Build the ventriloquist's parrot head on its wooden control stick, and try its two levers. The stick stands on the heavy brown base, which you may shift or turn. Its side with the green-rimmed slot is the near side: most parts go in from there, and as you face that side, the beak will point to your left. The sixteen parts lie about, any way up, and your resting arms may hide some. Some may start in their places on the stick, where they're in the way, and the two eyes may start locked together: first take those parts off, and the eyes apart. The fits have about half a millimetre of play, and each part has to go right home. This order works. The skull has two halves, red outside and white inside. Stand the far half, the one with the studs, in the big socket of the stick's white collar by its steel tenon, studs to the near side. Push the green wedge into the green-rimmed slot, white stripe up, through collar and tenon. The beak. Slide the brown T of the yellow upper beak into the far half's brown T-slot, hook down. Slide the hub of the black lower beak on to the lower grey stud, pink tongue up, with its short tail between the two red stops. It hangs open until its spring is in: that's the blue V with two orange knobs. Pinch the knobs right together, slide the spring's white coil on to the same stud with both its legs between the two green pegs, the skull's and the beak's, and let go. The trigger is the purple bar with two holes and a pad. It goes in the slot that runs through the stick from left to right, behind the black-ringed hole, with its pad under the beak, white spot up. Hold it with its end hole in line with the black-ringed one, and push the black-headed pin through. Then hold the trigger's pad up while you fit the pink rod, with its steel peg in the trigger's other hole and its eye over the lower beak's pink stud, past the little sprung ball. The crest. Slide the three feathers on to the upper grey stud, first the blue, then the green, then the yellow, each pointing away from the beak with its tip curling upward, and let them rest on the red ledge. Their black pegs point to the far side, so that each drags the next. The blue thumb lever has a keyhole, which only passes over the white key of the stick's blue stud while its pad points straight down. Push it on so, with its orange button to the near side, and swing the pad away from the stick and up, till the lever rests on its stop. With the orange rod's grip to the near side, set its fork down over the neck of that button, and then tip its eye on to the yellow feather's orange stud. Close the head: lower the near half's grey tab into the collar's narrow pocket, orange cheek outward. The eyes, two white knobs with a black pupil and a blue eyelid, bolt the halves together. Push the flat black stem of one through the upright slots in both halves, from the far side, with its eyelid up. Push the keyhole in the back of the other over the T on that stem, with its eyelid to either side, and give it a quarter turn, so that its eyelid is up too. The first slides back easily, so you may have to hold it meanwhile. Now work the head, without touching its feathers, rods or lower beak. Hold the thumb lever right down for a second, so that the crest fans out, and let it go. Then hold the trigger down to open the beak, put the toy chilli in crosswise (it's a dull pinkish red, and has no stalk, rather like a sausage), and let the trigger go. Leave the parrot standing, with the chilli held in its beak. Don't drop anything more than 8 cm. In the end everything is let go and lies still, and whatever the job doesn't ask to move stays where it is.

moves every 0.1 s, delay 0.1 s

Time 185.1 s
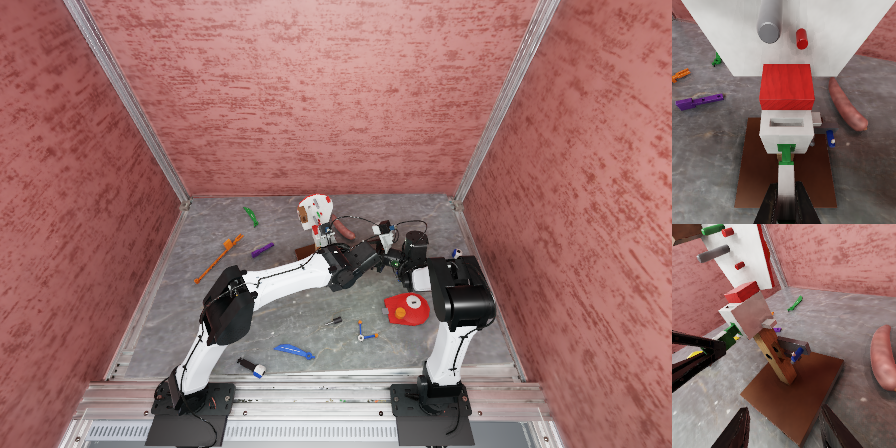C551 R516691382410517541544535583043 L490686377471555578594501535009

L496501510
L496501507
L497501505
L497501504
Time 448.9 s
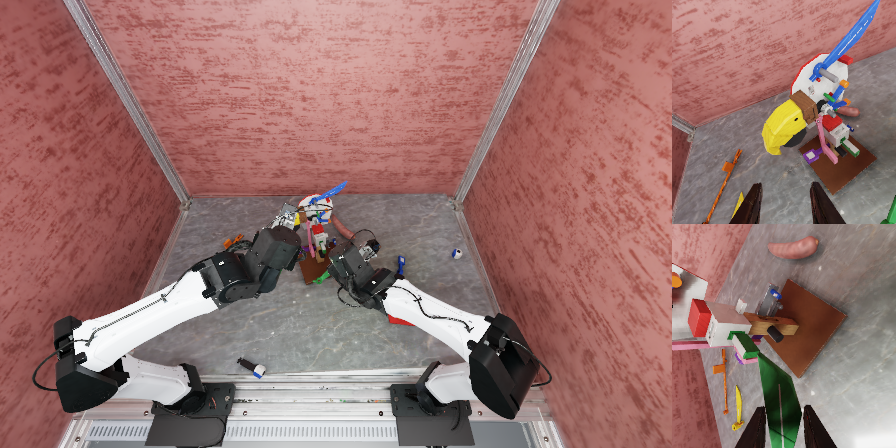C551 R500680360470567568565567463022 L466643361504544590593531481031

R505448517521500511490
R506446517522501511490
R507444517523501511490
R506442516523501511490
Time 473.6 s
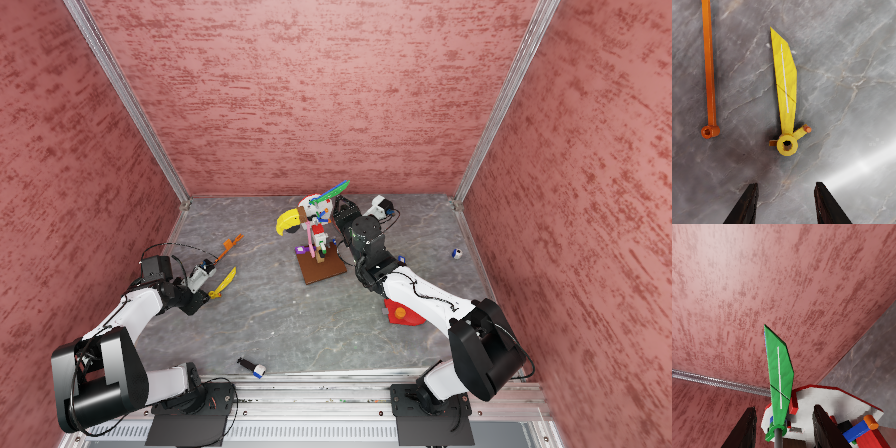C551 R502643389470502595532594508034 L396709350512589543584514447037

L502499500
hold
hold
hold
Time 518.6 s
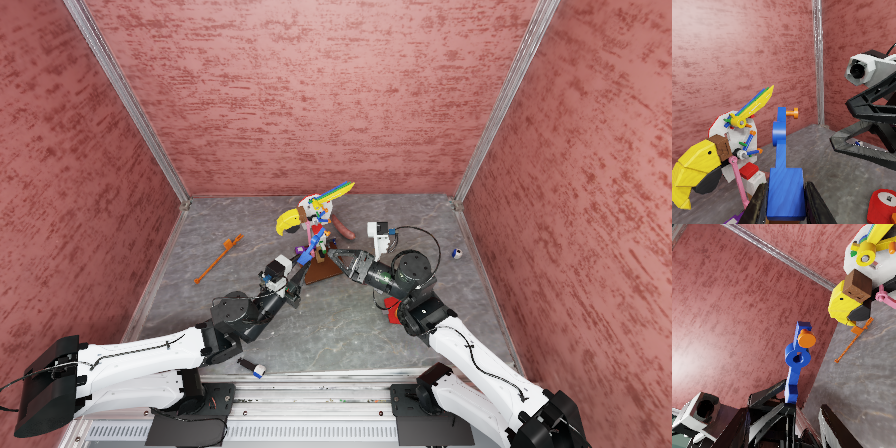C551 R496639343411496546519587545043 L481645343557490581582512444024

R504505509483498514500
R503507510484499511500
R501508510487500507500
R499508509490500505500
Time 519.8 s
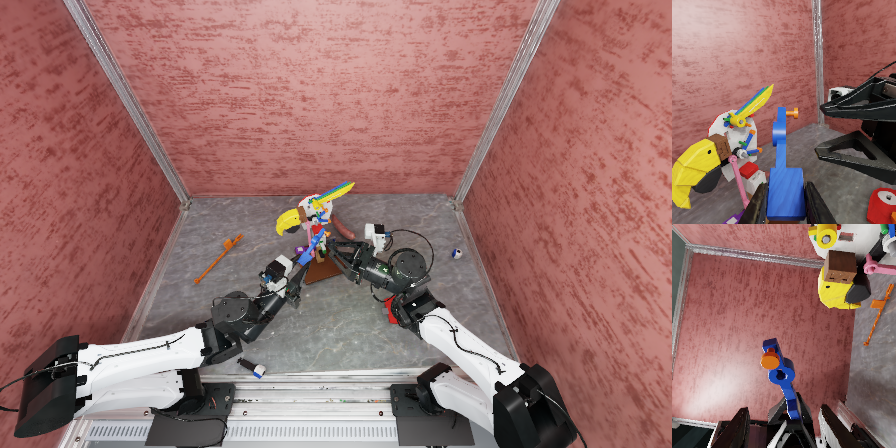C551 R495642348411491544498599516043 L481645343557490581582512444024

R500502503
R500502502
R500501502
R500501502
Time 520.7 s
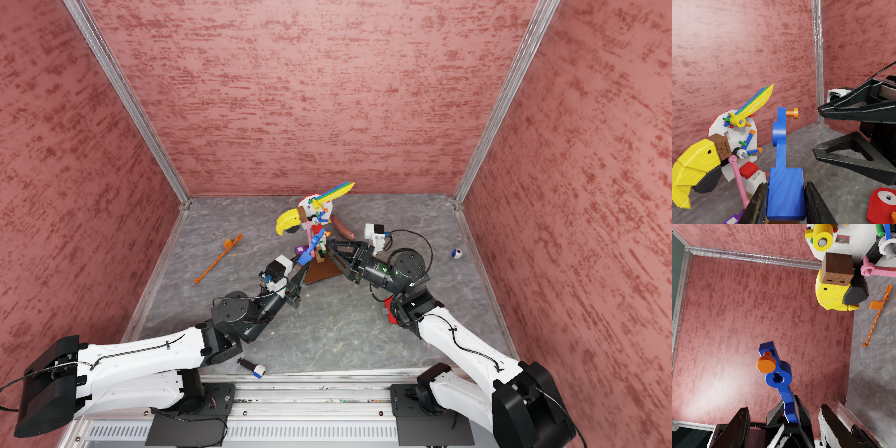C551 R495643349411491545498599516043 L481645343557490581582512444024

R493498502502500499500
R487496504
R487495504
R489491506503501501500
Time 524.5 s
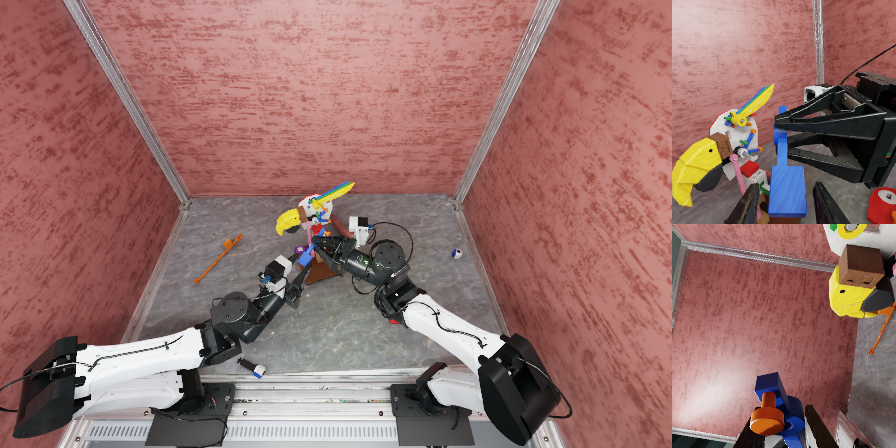C551 R485641353411491545500598519024 L480646342557491581582512444035

R525532509506510486490 L494522475495511504500
R525535514508513483490 L501524483494514504500
R524536517510514481490 L507525487493517503500
R523535518512515480490 L510523491493518502500
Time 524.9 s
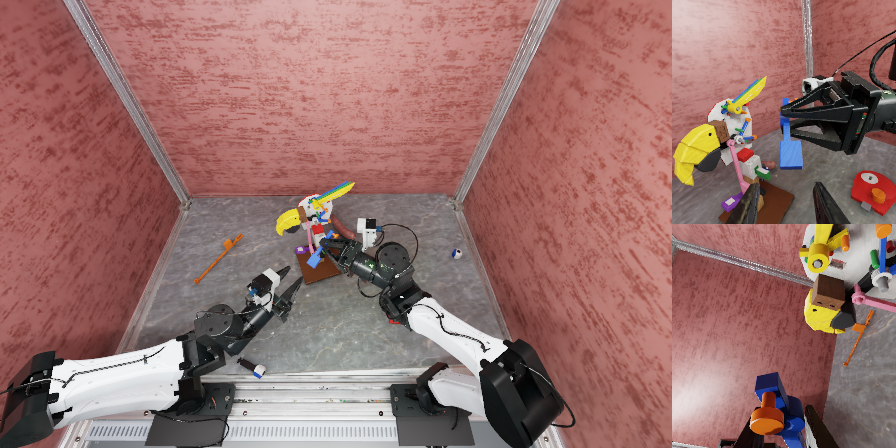C551 R491647356415497552513596526024 L476649335564493577577511437035

R523535520513516480490 L509522492493518500500
R521536521514516480490 L509523498491521497500
R521537522514517480490 L508524504489523495500
R520534523514517481490 L509527514488522495500
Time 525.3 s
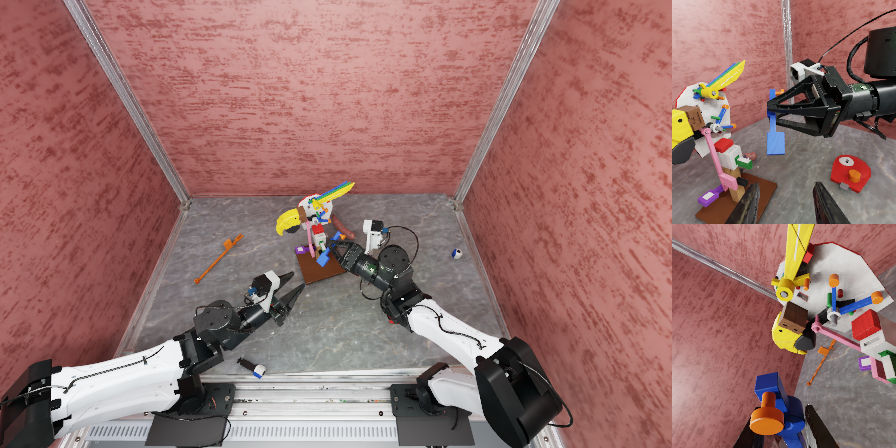C551 R496655361423503563534587536024 L477656336574498568568506427035

R519529521514516483490 L513527516488521495500
R516520517512513487490 L514519510492519495500
R515521517512513487490 L512517510493514495500
R514522518514514486490 L510515512493509496500
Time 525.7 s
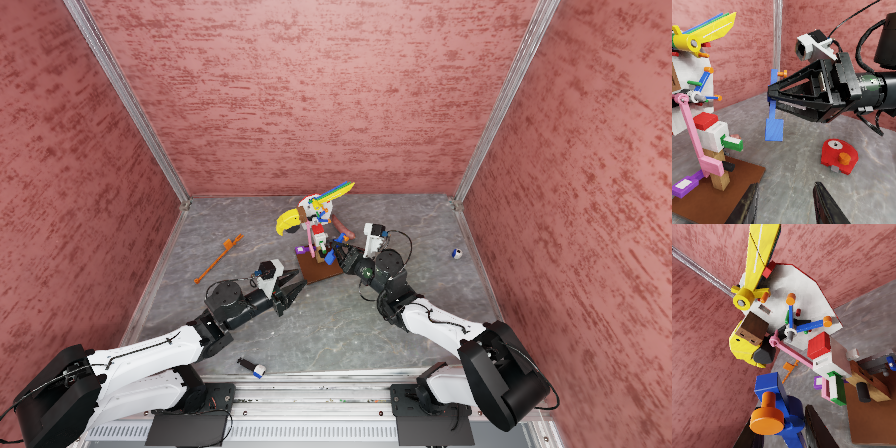C551 R499663367432507573552575541024 L478667344581507558558494419035

R513528519514516484490 L508521519491505499500
R512531520514517483490 L506524525490503500500
R510530518514517483490 L508519528492503500500
R509528518515516484490 L510517528493503499500
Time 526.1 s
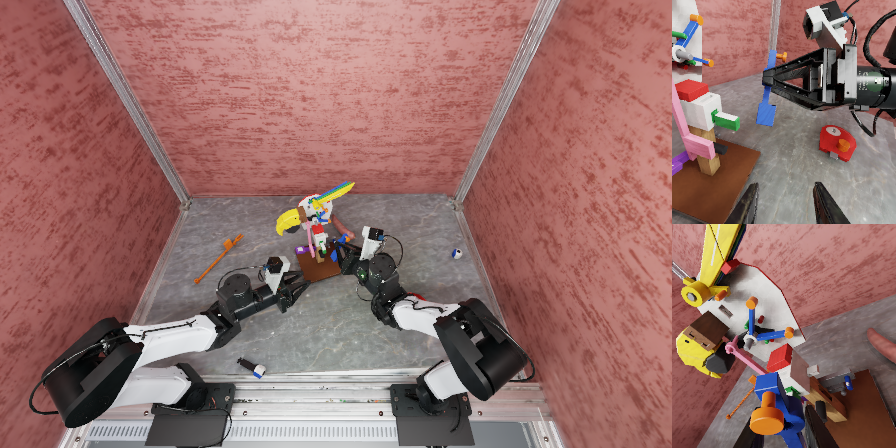C551 R501673374444508583569560541024 L479679350583516554556485419035

R508531517514515483490 L512516526493504498500
R507533517513515483490 L512518526492504498500
R506519510510511488490 L509509519495503498500
R501514509508507490490 L506500511499503498500
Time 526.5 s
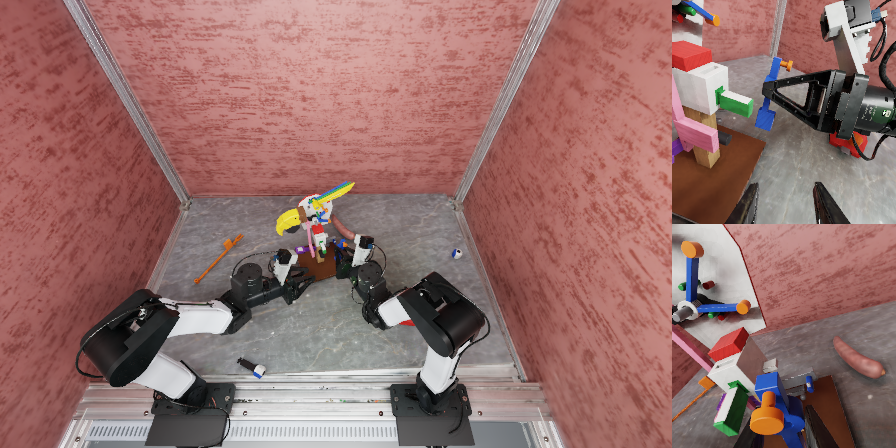C551 R502687380456510589584541536024 L482688358583524551556477420035

R499508509506504492490 L504493504501503497500
R496515509503502491490 L503493504502502497500
R496523506500502491490 L502493505502502497500
R497518502500501493490 L502494505502501498500
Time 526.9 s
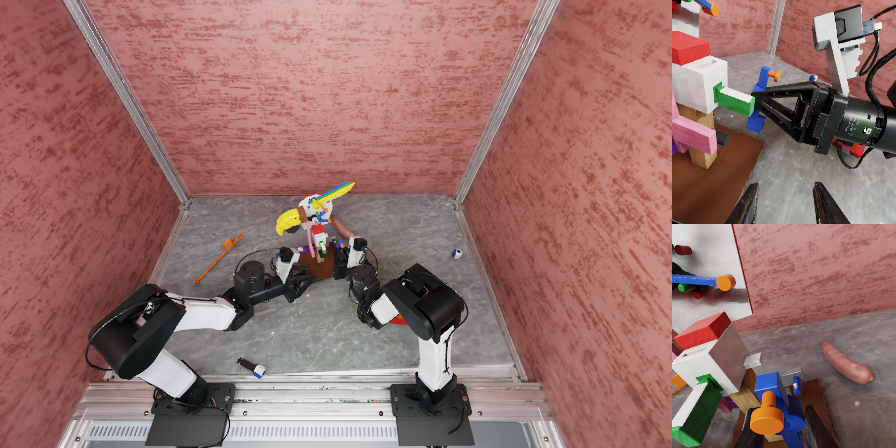C551 R501691383460509591588532535024 L482688358584524549554475420035

R497514504500501495490 L502495504
R497510505500501496490 L502497502
R497508507500501497490
R498509505
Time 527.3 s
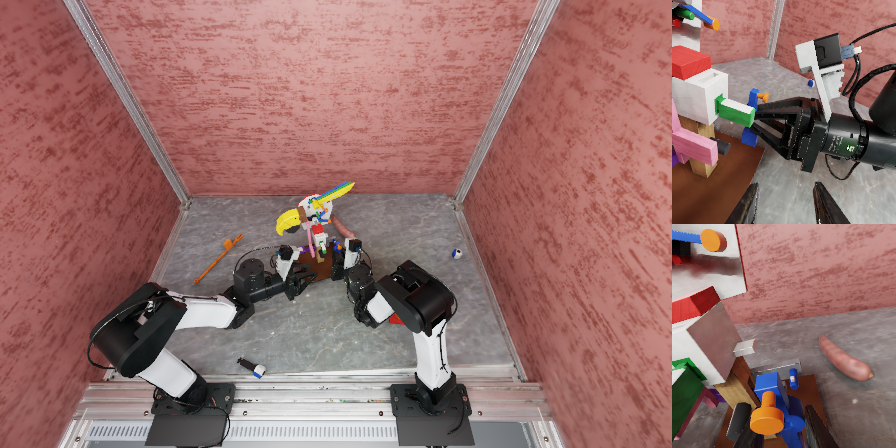C551 R500695385462511592590525535024 L483686360585522549553476419035

R499511504499501497490
R499512504499501497490
R499512504499501497490
R500510503
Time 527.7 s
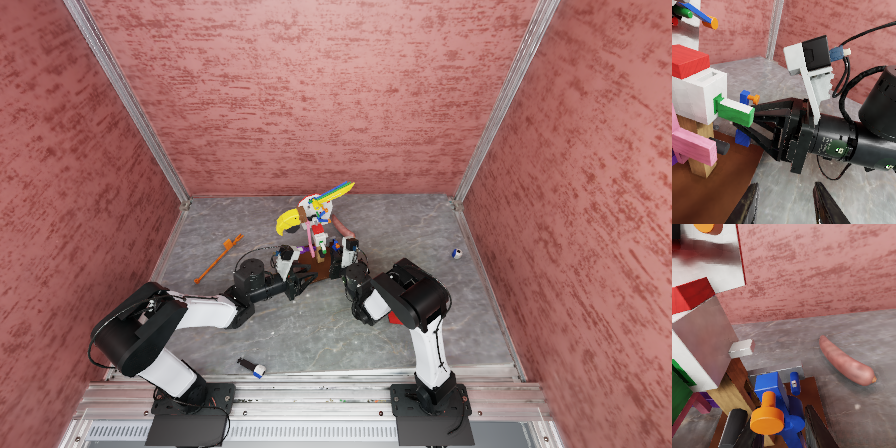C551 R498697387462512592591523535024 L483687360585522549553476419035

R501508501
R502506500
R502506499
R502505499
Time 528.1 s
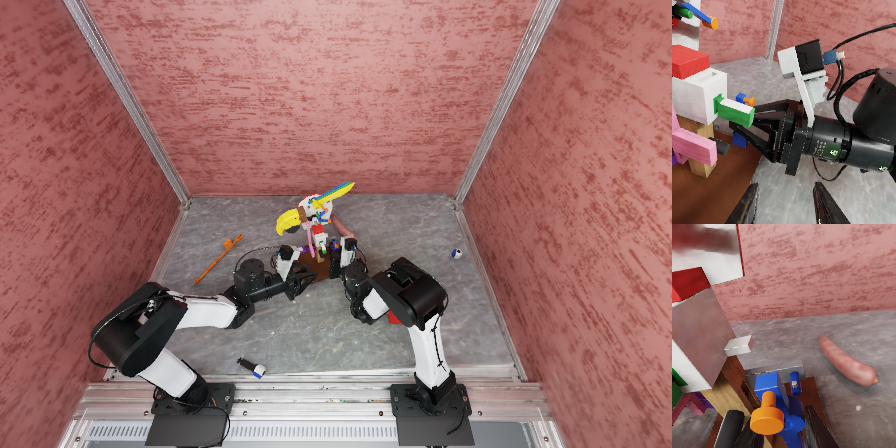C551 R498698388462512592591521535024 L483687360585522549553476419035

R503506499
R502505499
R502504499
R502503499
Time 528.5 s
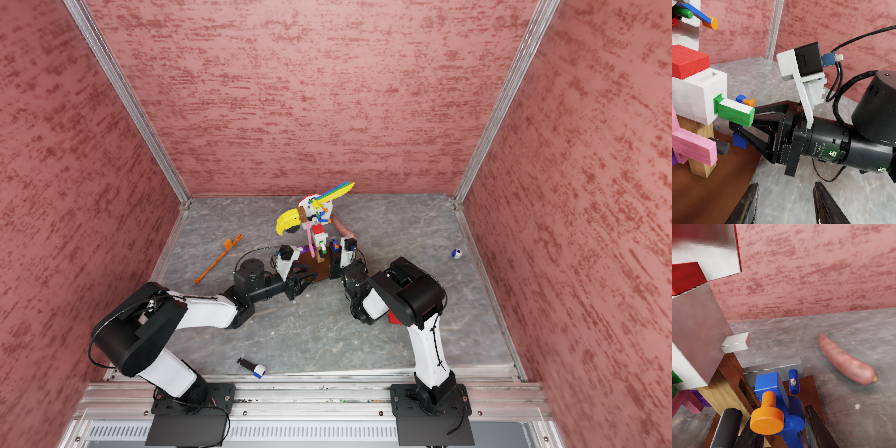C551 R498699388463513592591521534024 L483687360585522549553476419035

R502502499
R501501499
R501502499
R501502499
R501502499
R501502499
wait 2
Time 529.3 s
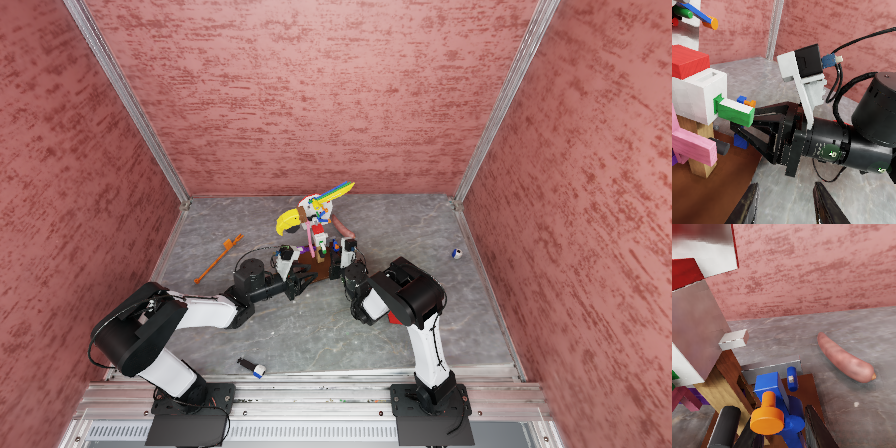C551 R498699388463513592592522534024 L483687360585522549553476419035

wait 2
R503501502
R505501505500501501490
R505501506
R504501506500501502490
R502499507
R499497508
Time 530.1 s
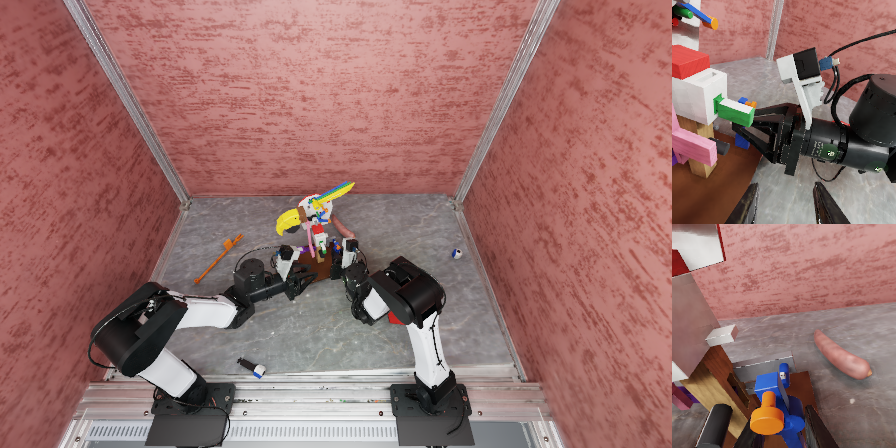C551 R499701388464514592592522533024 L483687360585522549553476419035

R497495509
R497494510
R497494509
R498496507
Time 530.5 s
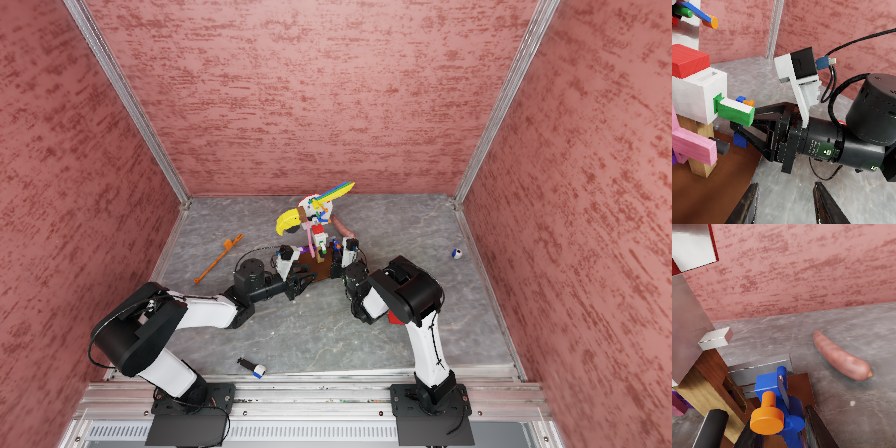C551 R499701389464513592592523532024 L483687360585522549553476419035

R497497505
R497497505
R497497505
R497496505
R498497504
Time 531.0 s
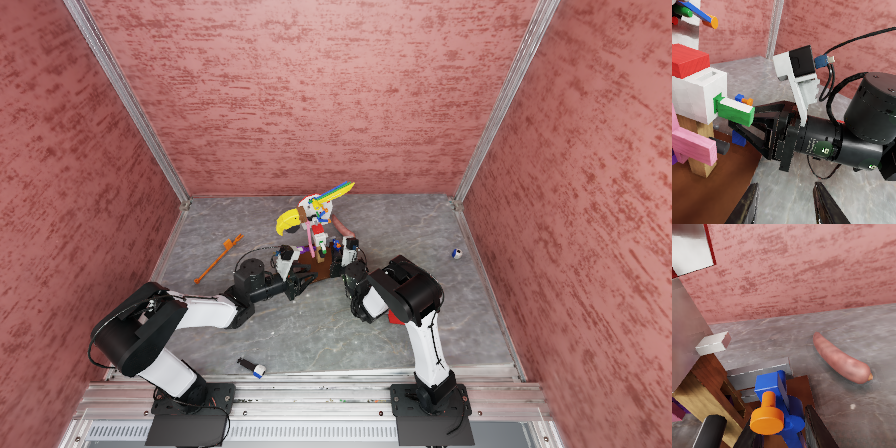C551 R499700390465513593592523532024 L483687360585522549553476419035

hold
hold
R499502500
hold
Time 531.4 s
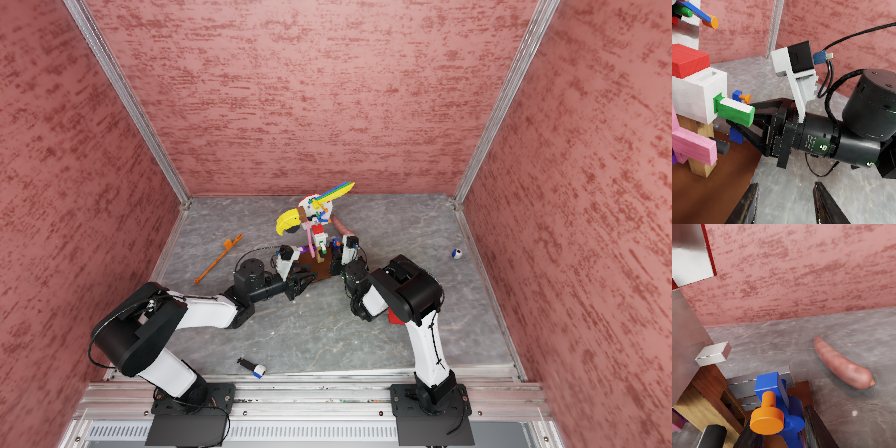C551 R499699391464512593592523532024 L483687360585522549553476419035

hold
hold
hold
hold
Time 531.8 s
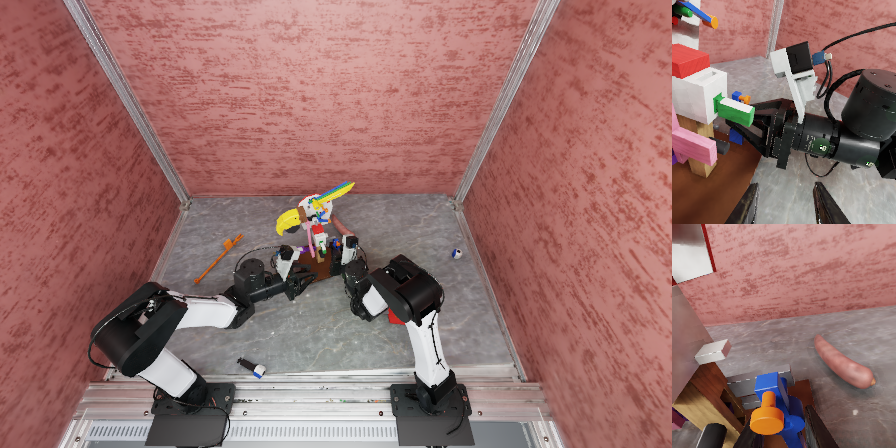C551 R499700391464512592592523533024 L483687360585522549553476419035

hold
R498499499
R496499498
R498499500
R499499501
R500498502
R498498500
R499499500
R500500500
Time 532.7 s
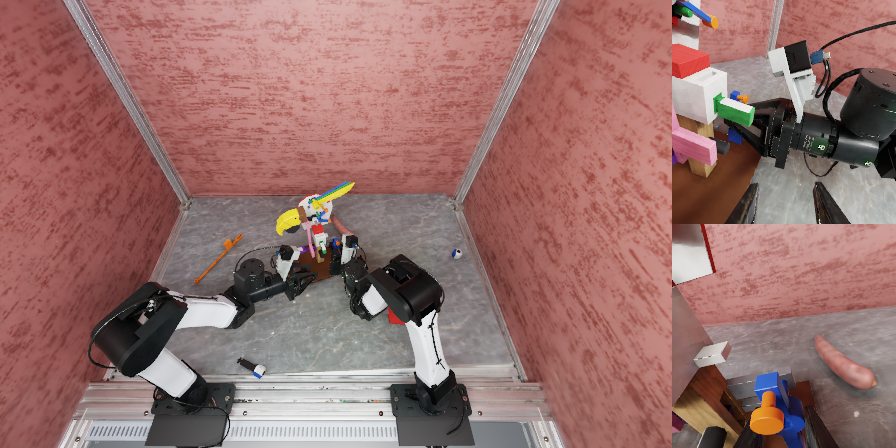C551 R499700392464513592592523533024 L483687360585522549553476419036

hold
R500500500
R499499499
R499498499
R499498500
R499498500
R499497500
R499498500
R499497501
R499497501
R499497501
R500497500
R500498500
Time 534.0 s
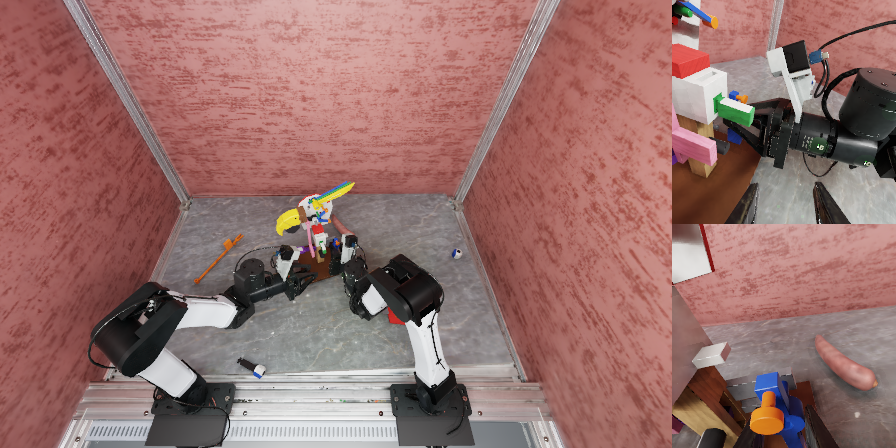C551 R499700392464513592592523533024 L483687360585522549553476419036

R500497500
R500497500
R500497500
R500497500
R500497500
R500497500
R500497500
R500498500
R500498500
R500498500
R500498500
R500498500
R500498500
R500498500
R500498500
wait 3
R499500502
R498501505
R497501507
R497501509
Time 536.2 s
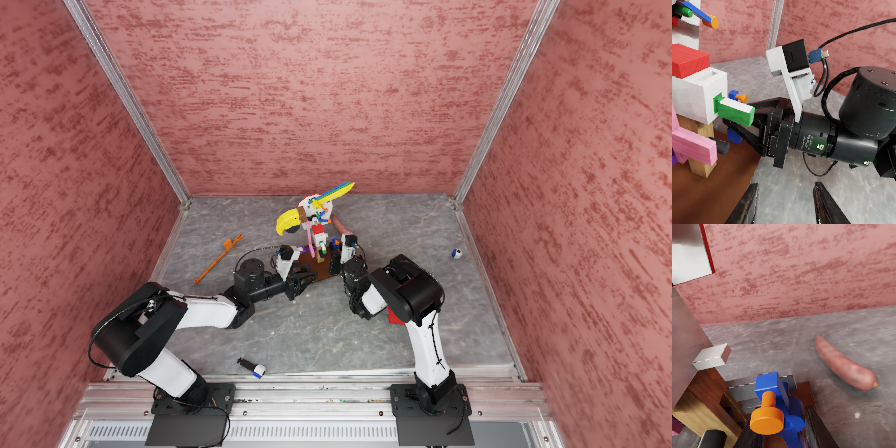C551 R498700392464513592592523532024 L483687360585522549553476419036

R497500510
R496500511
R496500510
R497500509
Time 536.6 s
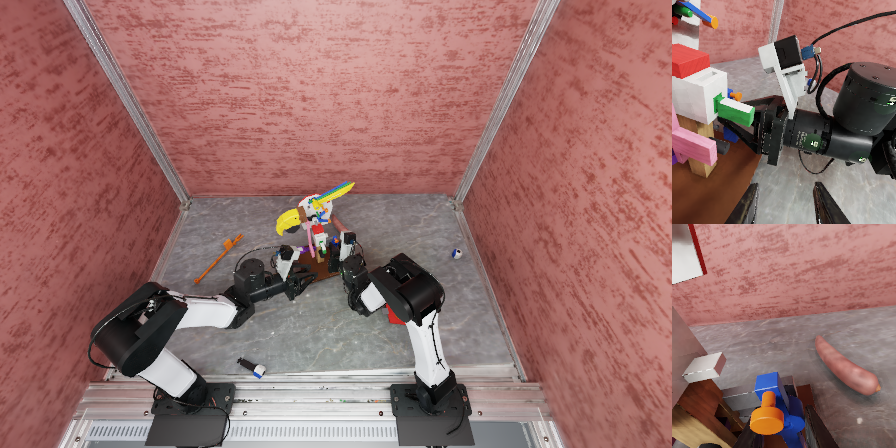C551 R498700394464515592592523532024 L483687360585522549553476419036

R498500507
R498500505
R498500505
R498500504
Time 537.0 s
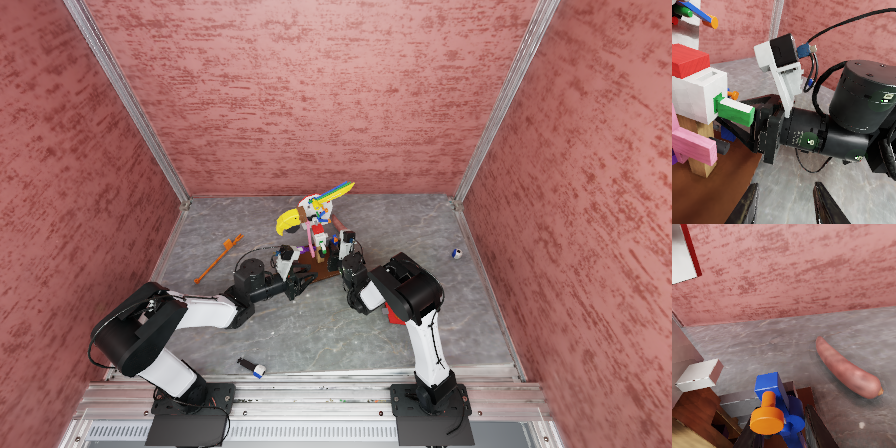C551 R497700395464515592592523532024 L483687360585522549553476419036

R498500504
R499500503
hold
R500500500500500500490
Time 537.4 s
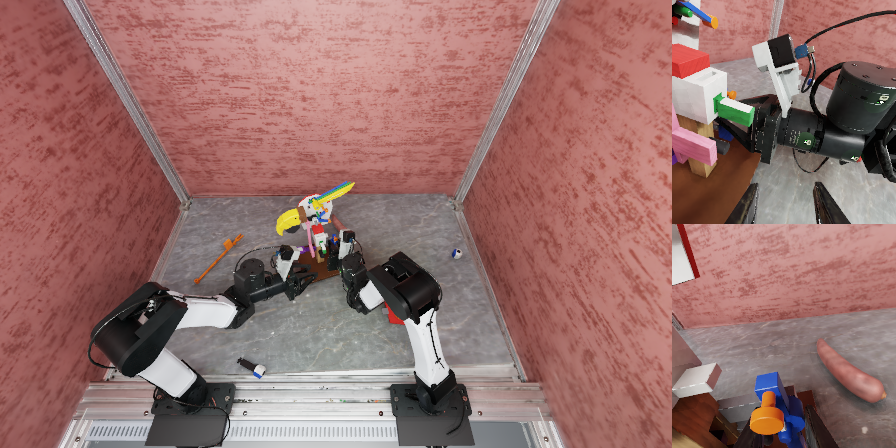C551 R497700396464513592592523532024 L483687360585522549553476419036

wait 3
R500500501500499500490
R501500501501498500490
R500500501500499500490
R500500501498500499490
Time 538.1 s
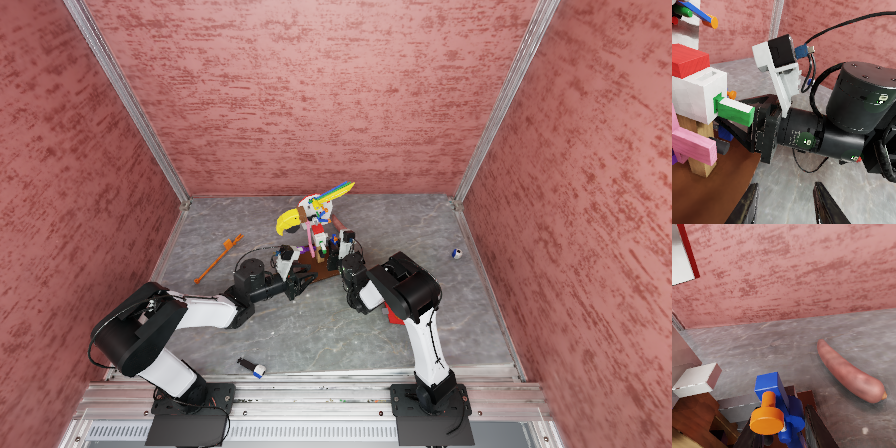C551 R497700396464513592592523533024 L483687360585522549553476419036

R499500501499502500490
R499500500500504500490
R499501500502503500490
R501501502503502501490
R502501502503500501490
